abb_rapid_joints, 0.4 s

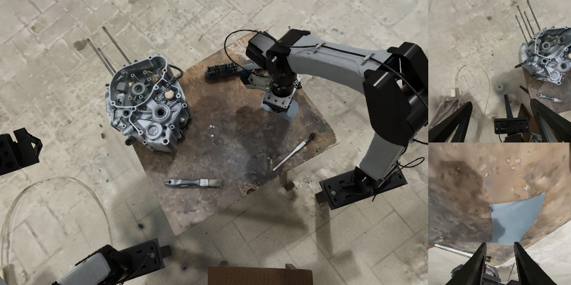R joints 25 105 70 -60 0 -20, 276 -210 48, -7 -3 -100, 70 -71 -3, 45. L joints 12 78 97 -84 6 12, 277 382 299, 43 -1 -90, -2 -100 0, 92. Camera -3 -3 843, 28 1 -96, -31 -94 -10
T_ROB_R: MoveAbsJ [24.7,104.7,70.4,-60.1,-0.4,-20.0], vmax, fine, tool0;
T_ROB_R: g_MoveTo 45.3;
T_ROB_L: MoveAbsJ [12.5,78.0,97.0,-84.0,6.0,12.3], vmax, fine, tool0;
T_ROB_L: g_MoveTo 92.2;

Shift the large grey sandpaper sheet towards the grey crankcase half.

T_ROB_R: MoveAbsJ [25.1,100.8,68.3,-58.9,-0.1,-17.9], vmax, fine, tool0;
